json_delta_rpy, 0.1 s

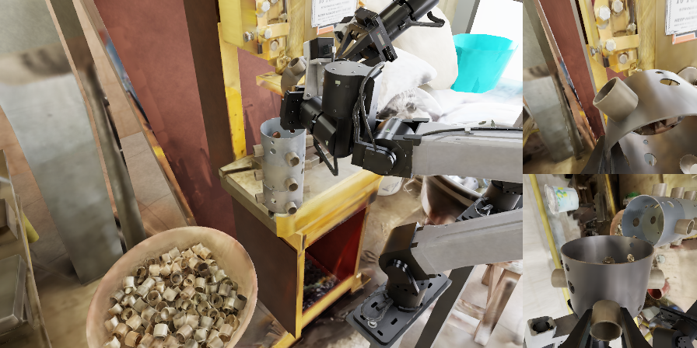R 274 93 359, 32 75 -58, -20 -54 -82, 25. L 300 192 327, 95 -32 1, -31 -94 -15, 5. Camera -134 585 568, 66 -47 -59, -61 -79 -5

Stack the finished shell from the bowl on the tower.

{"right": {"position": {"x": 0.0, "y": 0.3, "z": 0.2}, "grip": 0.00}, "left": {"grip": 0.00}}
